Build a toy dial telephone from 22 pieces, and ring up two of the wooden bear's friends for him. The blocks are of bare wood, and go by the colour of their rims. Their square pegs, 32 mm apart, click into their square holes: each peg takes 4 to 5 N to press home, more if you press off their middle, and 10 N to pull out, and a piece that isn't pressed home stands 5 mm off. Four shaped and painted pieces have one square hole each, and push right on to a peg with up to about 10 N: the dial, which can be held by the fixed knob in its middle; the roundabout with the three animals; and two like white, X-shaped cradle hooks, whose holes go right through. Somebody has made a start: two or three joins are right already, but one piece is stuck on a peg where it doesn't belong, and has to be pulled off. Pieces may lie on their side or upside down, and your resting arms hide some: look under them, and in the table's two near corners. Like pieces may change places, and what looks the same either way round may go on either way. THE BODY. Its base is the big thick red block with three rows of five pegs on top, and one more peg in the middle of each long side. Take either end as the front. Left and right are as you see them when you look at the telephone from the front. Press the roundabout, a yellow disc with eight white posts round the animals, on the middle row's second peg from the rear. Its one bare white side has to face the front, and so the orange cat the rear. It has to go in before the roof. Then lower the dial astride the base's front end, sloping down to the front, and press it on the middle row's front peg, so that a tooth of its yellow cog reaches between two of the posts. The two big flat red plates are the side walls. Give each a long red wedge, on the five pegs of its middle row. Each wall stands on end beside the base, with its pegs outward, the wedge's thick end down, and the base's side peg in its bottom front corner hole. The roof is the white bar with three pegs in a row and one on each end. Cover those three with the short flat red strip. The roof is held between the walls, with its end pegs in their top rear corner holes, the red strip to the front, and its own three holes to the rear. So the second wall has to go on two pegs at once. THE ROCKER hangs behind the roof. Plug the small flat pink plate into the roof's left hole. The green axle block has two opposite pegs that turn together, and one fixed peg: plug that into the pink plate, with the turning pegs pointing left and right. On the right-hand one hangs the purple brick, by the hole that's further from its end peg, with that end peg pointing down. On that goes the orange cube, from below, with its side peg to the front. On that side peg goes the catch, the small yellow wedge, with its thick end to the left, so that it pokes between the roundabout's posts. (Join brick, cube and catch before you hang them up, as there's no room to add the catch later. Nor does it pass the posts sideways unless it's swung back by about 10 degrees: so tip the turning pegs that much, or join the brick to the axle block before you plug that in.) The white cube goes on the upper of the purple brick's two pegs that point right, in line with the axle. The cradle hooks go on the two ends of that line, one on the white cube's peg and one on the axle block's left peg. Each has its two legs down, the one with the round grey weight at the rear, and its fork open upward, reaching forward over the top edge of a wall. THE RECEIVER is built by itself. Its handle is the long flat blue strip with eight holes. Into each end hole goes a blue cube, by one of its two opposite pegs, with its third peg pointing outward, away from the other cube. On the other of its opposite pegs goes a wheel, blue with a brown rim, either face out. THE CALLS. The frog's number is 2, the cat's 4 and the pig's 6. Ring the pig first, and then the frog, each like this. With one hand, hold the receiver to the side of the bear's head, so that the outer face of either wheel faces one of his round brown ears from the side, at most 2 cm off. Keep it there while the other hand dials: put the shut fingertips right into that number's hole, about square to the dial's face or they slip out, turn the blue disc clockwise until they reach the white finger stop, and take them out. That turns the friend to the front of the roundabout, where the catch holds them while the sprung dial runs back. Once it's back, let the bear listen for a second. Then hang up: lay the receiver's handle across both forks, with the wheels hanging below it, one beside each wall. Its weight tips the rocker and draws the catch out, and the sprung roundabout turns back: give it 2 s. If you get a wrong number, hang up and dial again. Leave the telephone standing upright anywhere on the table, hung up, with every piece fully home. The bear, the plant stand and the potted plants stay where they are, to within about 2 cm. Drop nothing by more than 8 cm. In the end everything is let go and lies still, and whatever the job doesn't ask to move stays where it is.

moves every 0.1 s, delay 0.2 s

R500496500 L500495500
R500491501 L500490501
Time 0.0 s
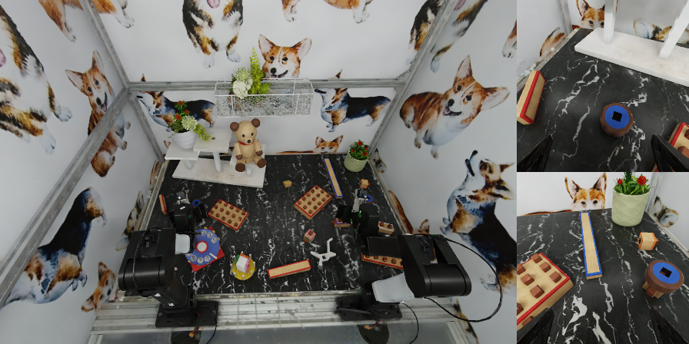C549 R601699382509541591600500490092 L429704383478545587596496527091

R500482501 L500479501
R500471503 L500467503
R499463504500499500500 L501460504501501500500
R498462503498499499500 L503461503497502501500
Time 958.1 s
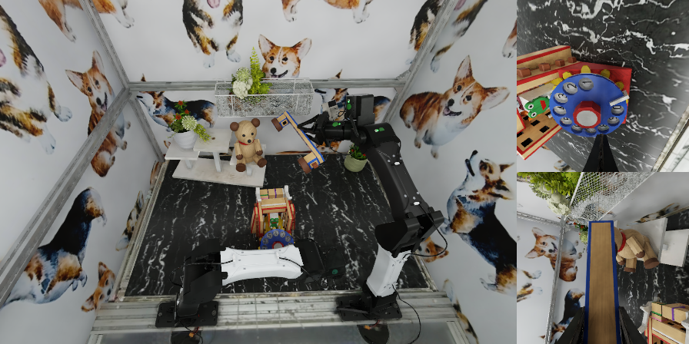C549 R540617402419534548547587516031 L530693321494587549507550413000

R492502455514477484490 L503497500
R491505459514477485490 L503498500
R490505462515476486490 L503497501
R487511467514476486490 L503498501
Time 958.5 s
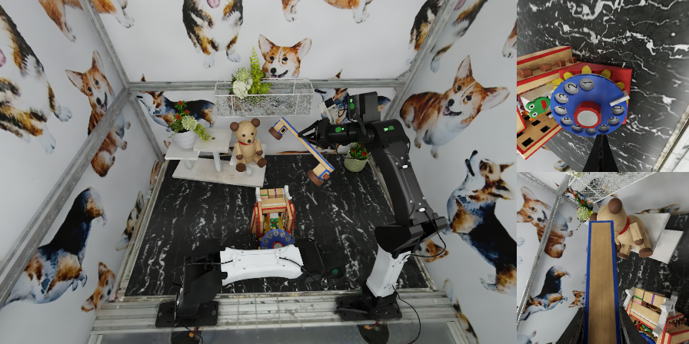C549 R539615391418542539556574537031 L530692321494587549508550413000

R486515470514475487490 L503498501
R483519476514475488490 L503498500
R482525482513475488490 L503498500
R479530487512475489490 L503498500
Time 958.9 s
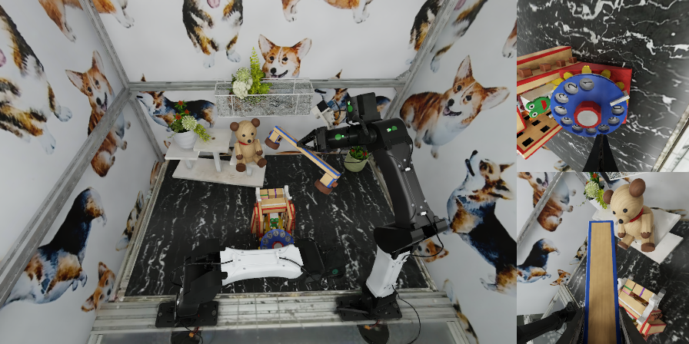C549 R536616383418548530556557560031 L530692321494587549508550413000

R477536491511474489490 L503498501
R475542495510474489490 L503498501
R473547497510474490490 L503498501
R472550497510474490490 L503498500
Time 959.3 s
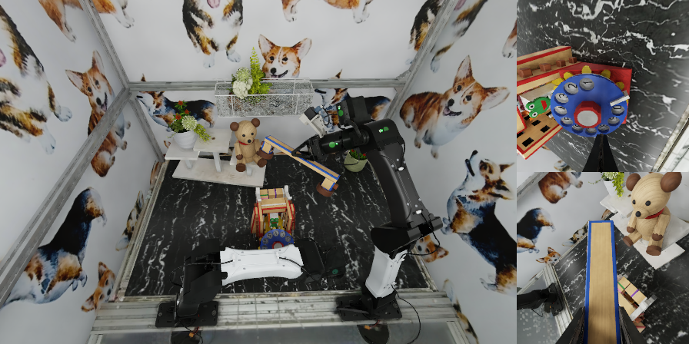C549 R531620379418553521546539579031 L530692321494587549508550413000

R471550498511474491490 L503498500
R471547499512474493490 L502499500
R472548499513474493490
R473550497513474493490
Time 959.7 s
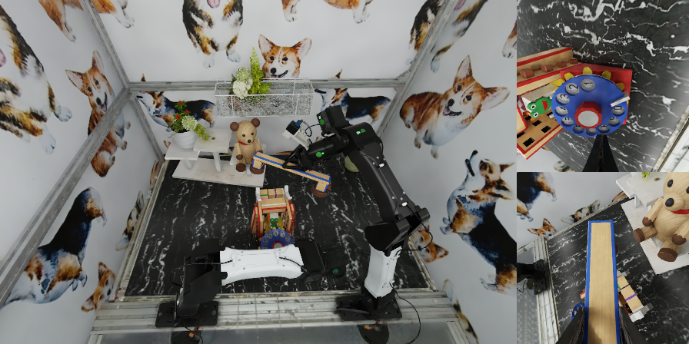C549 R524631378420559510532527591031 L531692321494587549508550414000

R473551495513473494490
R475549494511475495490
R478546494509477496490
R484542495506483497490
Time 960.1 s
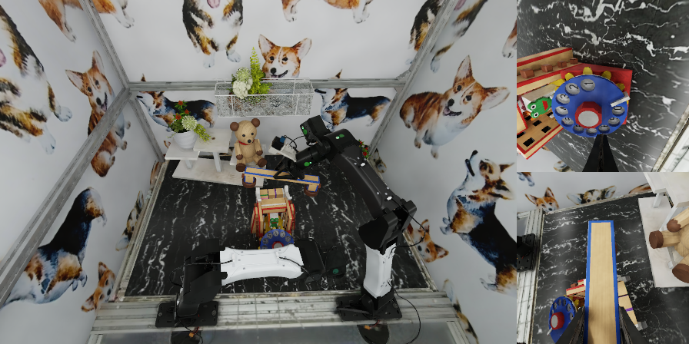C549 R515645377424565499507510599031 L531692321494587549508550414000

R488538495503487498490
R492532495500492498490
R493523495499494499490
R494515495499496500490
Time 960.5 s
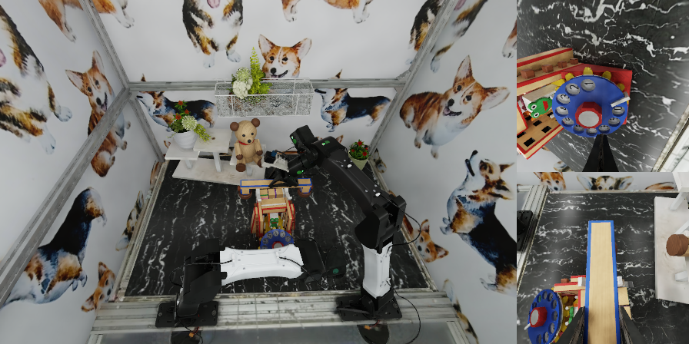C549 R512656376427568493493502600031 L531692321495587549508550414000

R495510494498497500490
R496507492497497500490
R496503491497497500490
R496503491496497500490
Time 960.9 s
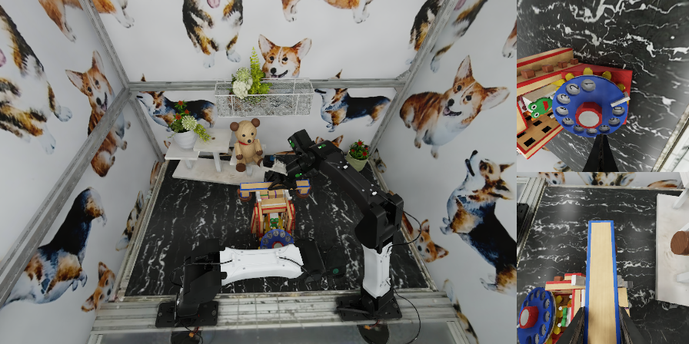C549 R511660377427568494491499600031 L531692321495587549508550414000

R497503490496497500490
R497503490496497500490
R497503490496497500490
R497503490496498500490
R497503490495498500490
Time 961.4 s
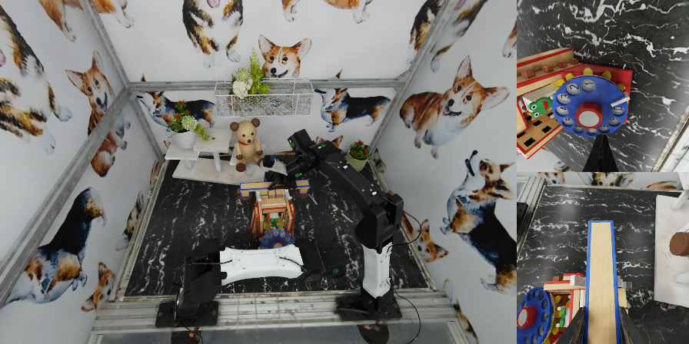C549 R511660377427568494490498600031 L531692321495587549508550414000

R497504490495498500490
R497503490495498499490
R497503490495498499490
R497503490495498500490
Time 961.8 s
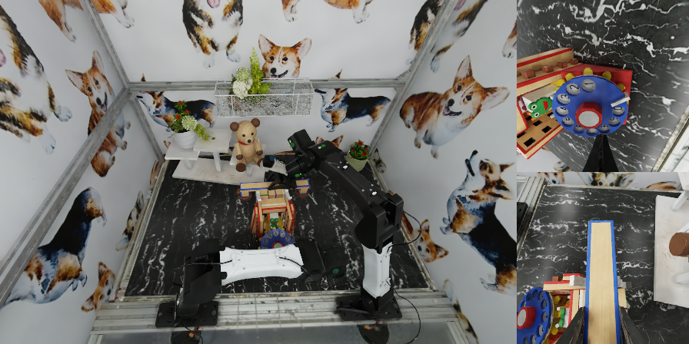C549 R511660377427568494490498599031 L531692321495587549508550414000

R497503490495498500490
R497503490495498500490
R497503490495498500490
R497503489495498500490
R497503490495498500490
R498503491495498500490
R499503492495498500490
R500503493495499500490
R499502493496499500490
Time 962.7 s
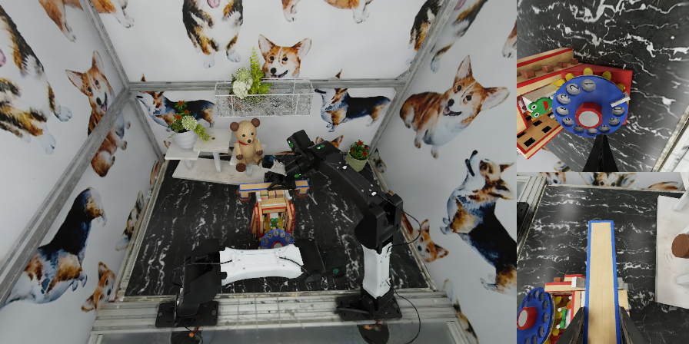C549 R510660376427568493489498599031 L531692321495587549508550414000

R499502494496499500490
R499502494496499500490
R499507494496498499490
R498512494496498499490
R498518494496498499490
R498523494496499499490
R498521495
R497516496
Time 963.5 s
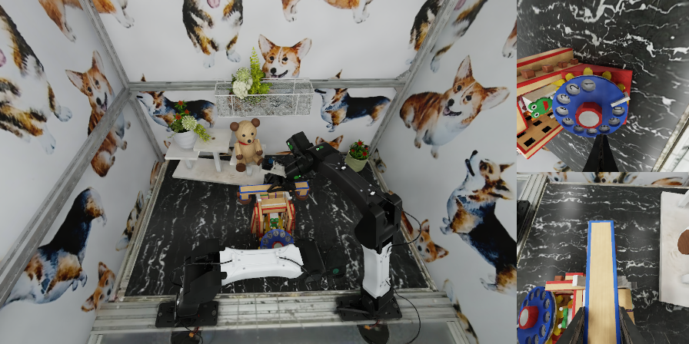C549 R510663375428569491489501599031 L531692321495587549508550414000

R497510497
R497506497
R498500496
R499499496
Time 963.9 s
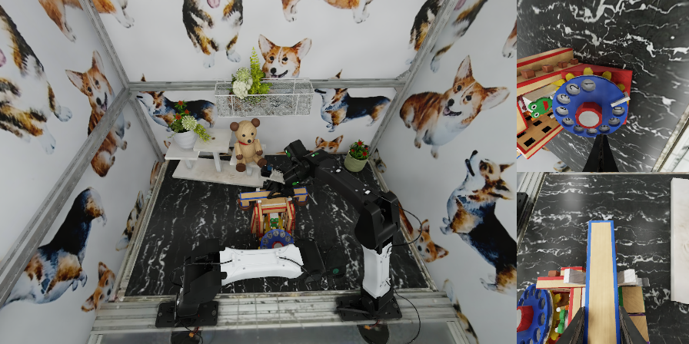C549 R510671375429570489489504599031 L531692321495587549508550414000

R499500495
R499501494
R499502494
R499503494
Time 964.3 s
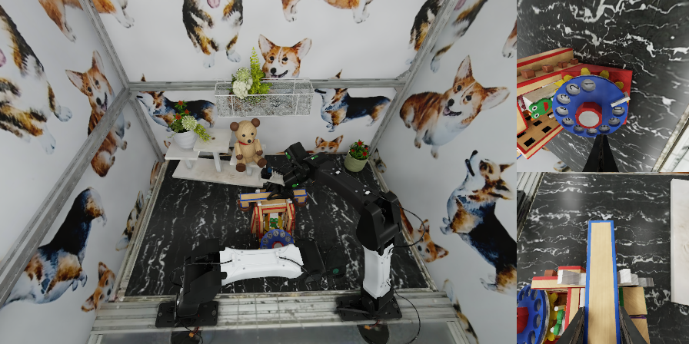C549 R510673375428569490489502599031 L531692321495587549508550414000

R499502495
R500502496
R500500497
R500500497
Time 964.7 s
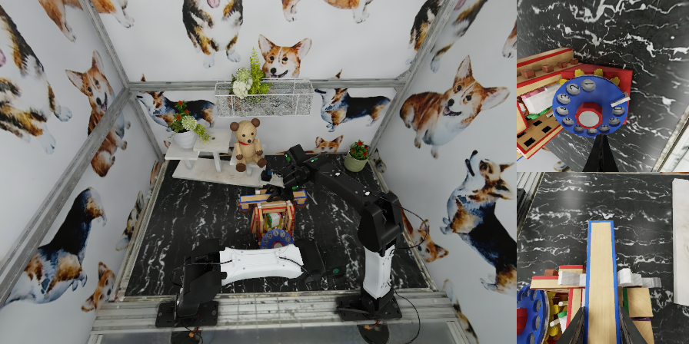C549 R510675374428569490488502599031 L531692321495587549508550414000

R500499497
R500499497
R500499497
R500499497
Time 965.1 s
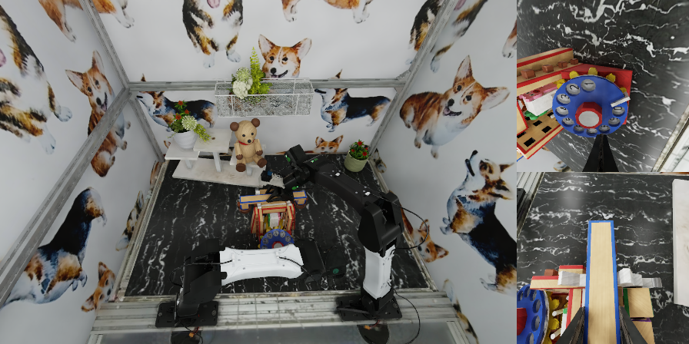C549 R510675374428569490488501599031 L531692321495587549508550414000

R500499497
R500499497
R500499497
R500499497
R500499497
R500499497
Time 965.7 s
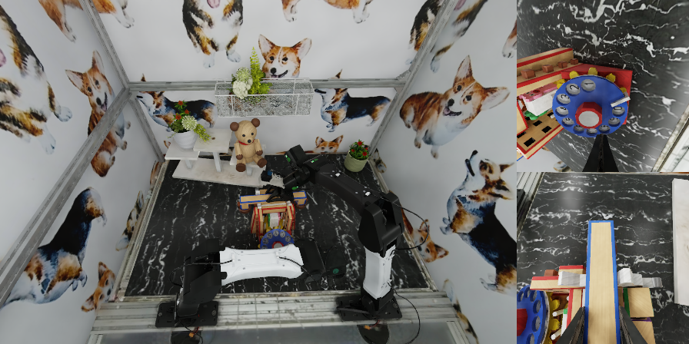C549 R510675374428569491489502599031 L531692321495587549508550414000

R500499497
R500499498
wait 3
R500499499500499500518 L496493507499497499514
R500500499500499500518 L491486513498495498510
R501500499500499500516 L483478522496491496540
L476474526495489495534
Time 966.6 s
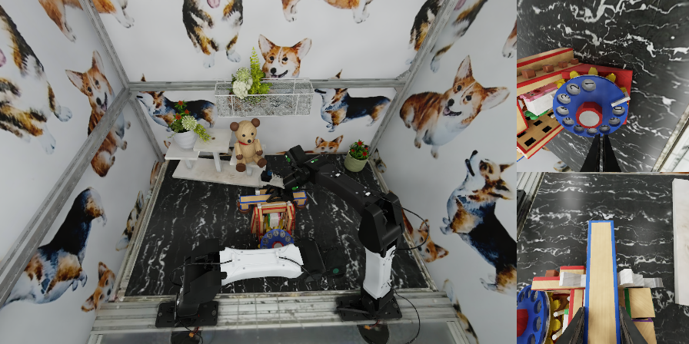C549 R510675373428569490489502599032 L531691321495587549508550414003

L473470525494489494521
R504498499 L471467522494489492517
R508495500 L469467521494489491515
R510492501 L468471519494489492508
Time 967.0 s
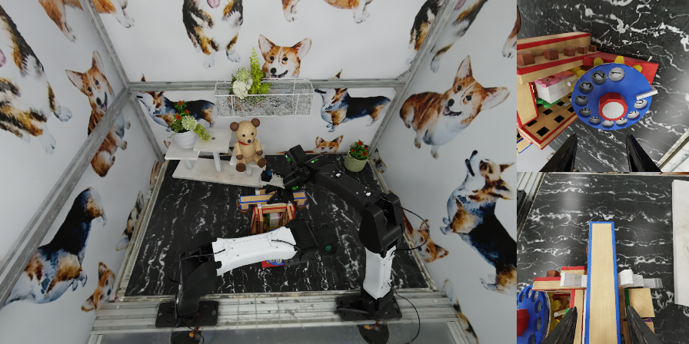C549 R510674373428568490488502599048 L525686331491589545521546414048

R515485502500500500500 L465474518495489492500
R521479505 L465476517495488491500
R524476506501502500500 L465478515495489490500
R529473505500506498507 L462480514495488489500
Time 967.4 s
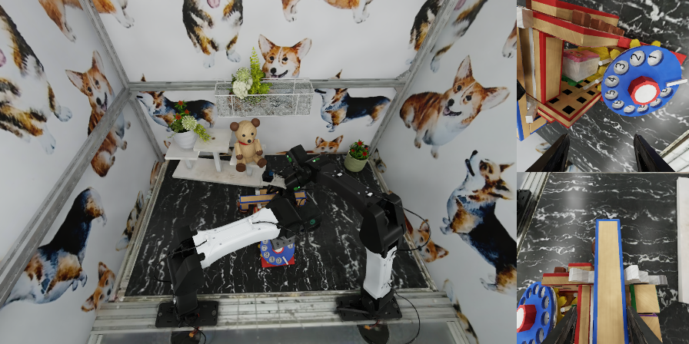C549 R512673372428569489488504599048 L515679339490591540536541416059

R532474503499509496507 L461482512495488489500
R533476503498511495505 L463486509496489490500
R536482504497515493507 L462490507496489491500
R539488504496518491506 L461493505496488490500
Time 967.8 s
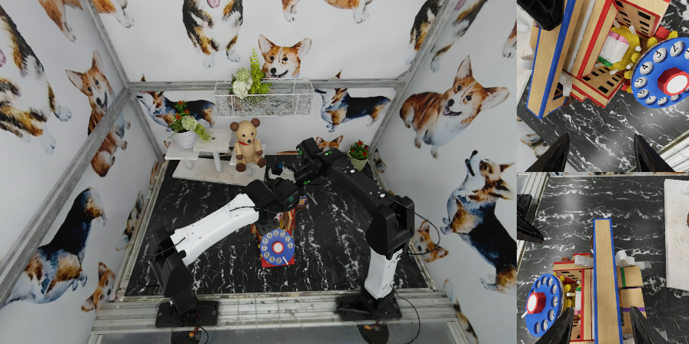C549 R519666373428569492492503600054 L505673346493593536551535421059

R537494504496518491500 L464494504496489490500
R539500503495520491500 L463493503497488489500
R542507501493522490500 L464493503498488488500
R538510502493520490500 L469495501499490489500
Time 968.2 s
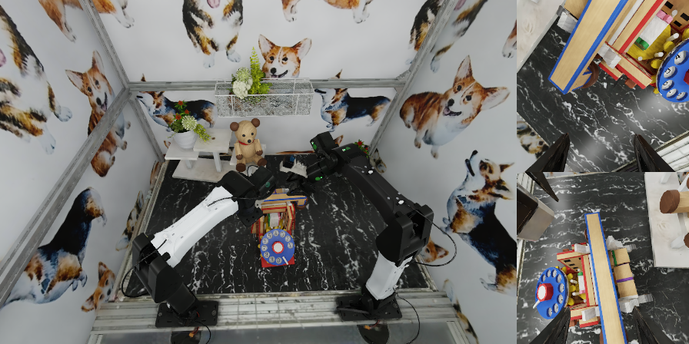C549 R529657373430572503507504600060 L491669351495595532566527430059

R539510502494521491500 L468496500500489488500
R541510501494522491500 L467497500502489487500
R537511500494520492500 L472498500502490488500
R539509501495521492500 L471498499504489487500
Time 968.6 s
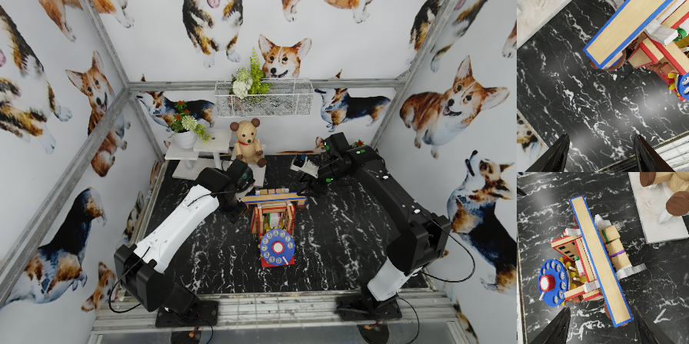C549 R539657372436576511525507596060 L478668353498595530578520441059

R541511499495522492500 L471500499505489486500
R536512499495519492500 L476501498504491488500
R538512498496521492500 L475503498506490488500
R539513497496522492500 L475506498507490487500
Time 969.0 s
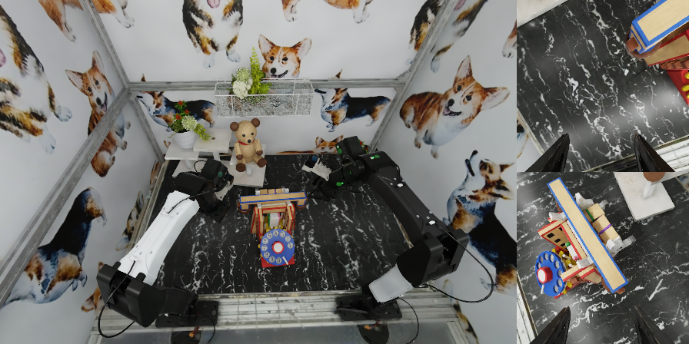C549 R550658370443580519543509590060 L465668353501595531589513455059

R535514498496520493500 L479508497507491489500
R538513498497522493500 L480508497508491490500
R541515496497524493500 L483511498510492490500
R547519492496528493500 L482516498509492490500
